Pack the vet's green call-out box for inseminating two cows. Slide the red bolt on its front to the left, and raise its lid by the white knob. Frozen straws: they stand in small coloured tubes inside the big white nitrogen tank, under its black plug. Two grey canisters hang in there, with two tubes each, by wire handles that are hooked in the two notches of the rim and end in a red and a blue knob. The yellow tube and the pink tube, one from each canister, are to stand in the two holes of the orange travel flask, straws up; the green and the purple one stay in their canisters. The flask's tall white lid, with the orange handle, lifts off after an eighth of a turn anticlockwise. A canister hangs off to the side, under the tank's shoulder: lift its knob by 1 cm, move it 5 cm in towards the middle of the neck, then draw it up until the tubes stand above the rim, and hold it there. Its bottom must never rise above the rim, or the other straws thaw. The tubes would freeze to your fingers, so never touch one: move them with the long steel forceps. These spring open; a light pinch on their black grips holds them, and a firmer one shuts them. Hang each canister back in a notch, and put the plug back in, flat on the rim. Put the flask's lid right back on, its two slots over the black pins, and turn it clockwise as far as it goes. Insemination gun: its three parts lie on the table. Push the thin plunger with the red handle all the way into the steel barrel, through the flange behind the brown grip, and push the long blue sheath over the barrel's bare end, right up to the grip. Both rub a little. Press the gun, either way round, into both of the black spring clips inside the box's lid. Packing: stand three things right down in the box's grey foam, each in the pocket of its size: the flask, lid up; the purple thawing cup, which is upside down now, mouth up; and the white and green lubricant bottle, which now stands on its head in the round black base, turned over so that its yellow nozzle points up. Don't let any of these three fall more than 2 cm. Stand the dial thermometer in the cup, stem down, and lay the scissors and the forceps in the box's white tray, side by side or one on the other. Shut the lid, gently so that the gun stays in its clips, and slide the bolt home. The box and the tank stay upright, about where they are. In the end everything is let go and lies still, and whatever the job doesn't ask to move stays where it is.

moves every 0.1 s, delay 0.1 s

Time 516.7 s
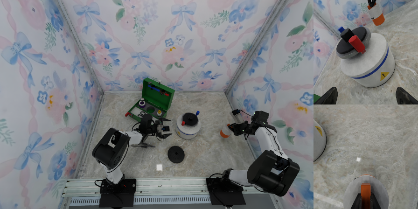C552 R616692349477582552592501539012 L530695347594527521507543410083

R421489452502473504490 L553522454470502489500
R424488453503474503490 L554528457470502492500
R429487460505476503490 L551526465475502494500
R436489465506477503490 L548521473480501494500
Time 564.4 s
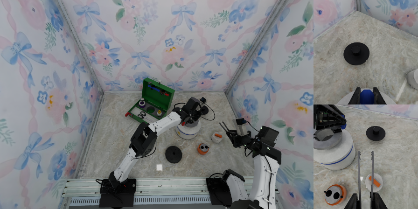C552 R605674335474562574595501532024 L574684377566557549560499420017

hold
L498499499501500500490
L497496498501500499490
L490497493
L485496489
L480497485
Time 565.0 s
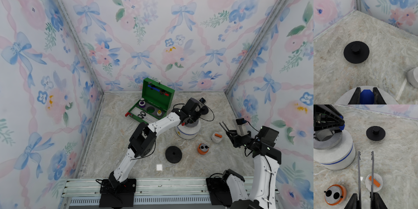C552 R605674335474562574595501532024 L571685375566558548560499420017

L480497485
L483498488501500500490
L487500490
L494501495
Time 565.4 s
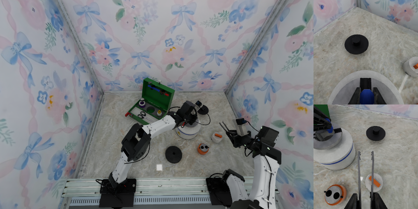C552 R605674335474562574595501532024 L564683369566557549560499420017

L497504498
L500504500
L500504500
L500505499
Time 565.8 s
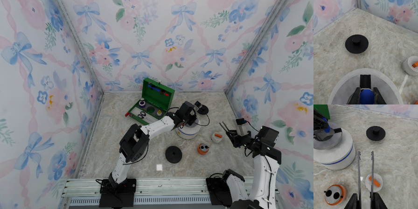C552 R605674335474562574595501532024 L564683369566556549560500420017

L500505500
L500505500
L500504500
L500504499
L500504500
L500504500
L500504500
L500504500
R489500504502487498500 L498505499498500502490
R479499508505474496500 L496506498496500504490
R467501515504458497500 L496499498496500504490
R461501521502448498500 L495491499496499505490
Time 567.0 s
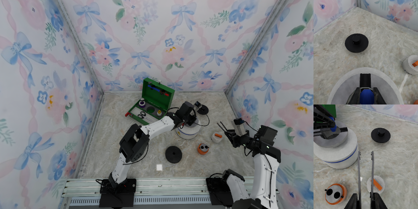C552 R601676337463562569587499549024 L563684368565559548560499420017

R463496531502450500500 L498475501498499502490
R467493536502456501500 L498467501
R468490531503470502500 L498464500
R469489527503480503500 L497463499
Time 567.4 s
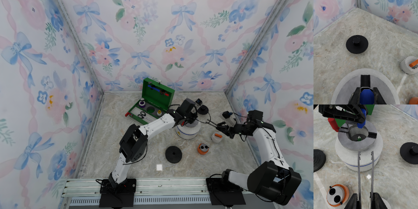C552 R592678350436564543556500583024 L564675369565559548560499420017

R472491512502489503500 L497464498
R477493506501493503500 L496468498
R487494502500497503500 L498476498498500501490
R494494502500499503500 L500484500499500501490
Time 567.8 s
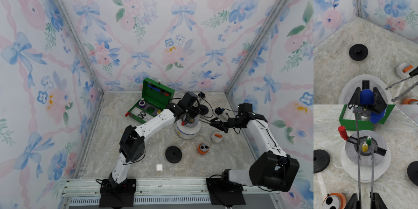C552 R584677352432564536546499589024 L564661369567556549560500420017

R498495501499500503500
R499495501499500503500 L500505500497500503490
R498495501499500503500 L501509501497500502490
R498495501499500503500 L501510501497500502490
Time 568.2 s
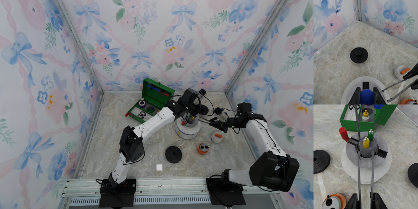C552 R584677352432563536546498589024 L564658369567556549560500420017

R499495501499500503500 L502509501
R499496500499500503500 L501510502
L502508502
L501506502
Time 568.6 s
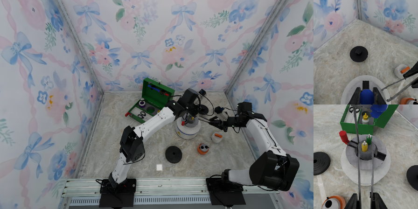C552 R583675353430562537546499589024 L564660369566558548560499420017

hold
hold
L500497500
L500497500
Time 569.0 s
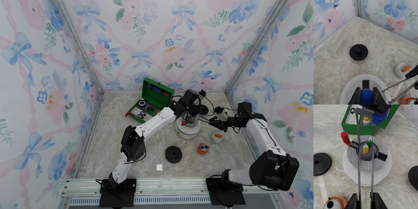C552 R583675352430561536545500589024 L564661370565559548560499420017

L500497500
L500498500
L500498500
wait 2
R499500504500502500500
R497499508
R490500511500503500500
R485500513
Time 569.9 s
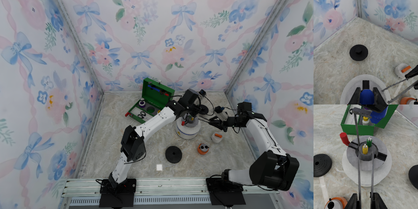C552 R582675353430561536547502588024 L564661370565559548560499420017

R481500513502501499500
R483502512501500498500
R488506509501501497500
R492508507501500497500
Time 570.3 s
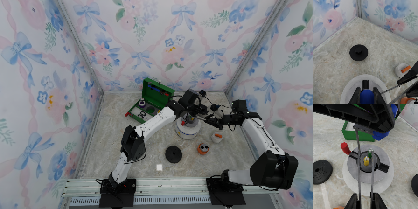C552 R575674356428560535545502589024 L564661370565559548560499420017

R497510506501501496500
R500513504501501496500
R501515502500501497500
R501516501499501497500
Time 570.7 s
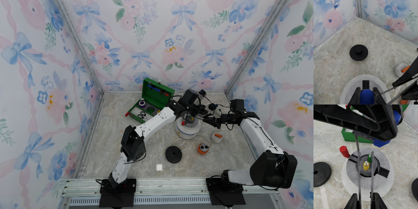C552 R574675357428559536545501589024 L564661370565559548560499420017

R501514500499501497500
R501512501500501497500
R501511500500501497500
R501510500500501497500
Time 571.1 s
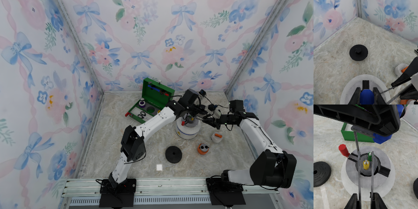C552 R574676357428559536546502589024 L564661370565559548560499420017

R501509500500501497500
R501508500500501496500
R501507500500500497500
R501503501
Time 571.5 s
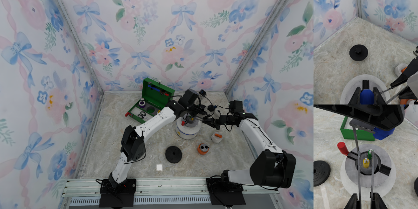C552 R574678357429561536546502589024 L564661370565559548560499420017

hold
hold
hold
hold
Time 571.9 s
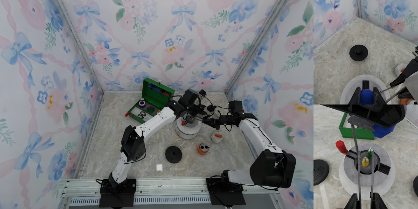C552 R574678357430562536546501589024 L564660370565558548560499420017

hold
R500501500
R500502502501500500500
R500505502
R500508502
R500510502501500500500
R500512502
R500513501
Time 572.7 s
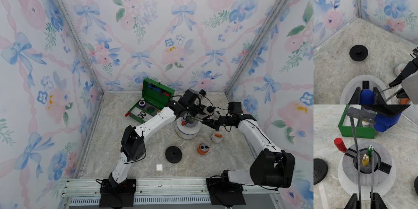C552 R574682357430562536546501589024 L564660370565558548560499420017

R500513501500500500500
R500509501
R500505501
R500502501
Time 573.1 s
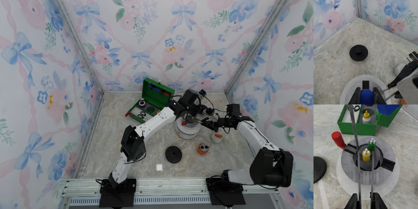C552 R574685356430562536546501589024 L564660370565558548560499420017

hold
hold
hold
hold
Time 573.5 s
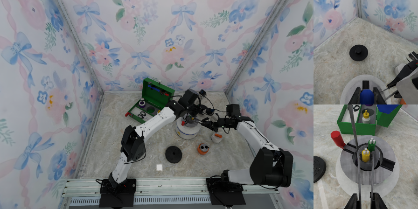C552 R574685357430561536546500589024 L564661370565558548560499420017

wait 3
R500500500500500500494
R500500500500500500494
R500500500500500500495
hold
hold
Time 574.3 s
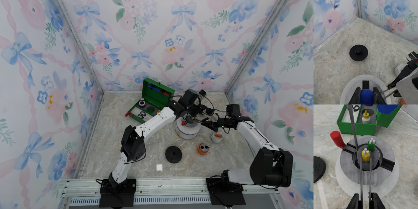C552 R574685356430562536546501589020 L564661370565559548560499420017

hold
R500500499
R500500499499500500500
R499498498
R499496498
R499492497498500500500
R500489496
R500482496
R499476497498500500500
R499470498 L499499501
R499469498 L499499501
